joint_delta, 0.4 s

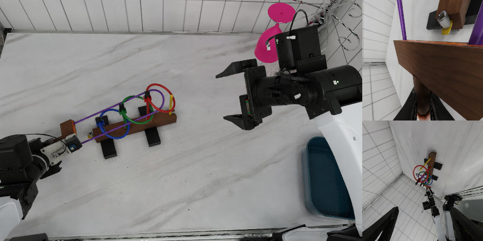R joints 14 86 97 -69 -31 91, 313 -131 306, 31 61 -73, -83 -20 -52, 90. L joints 6 64 17 4 7 69, 294 315 64, 74 -4 -67, -62 -43 -66, 20. Camera 0 11 849, 42 -7 -90, -3 -100 6

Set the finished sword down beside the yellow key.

R500500500500500500501 L497505506507493497488
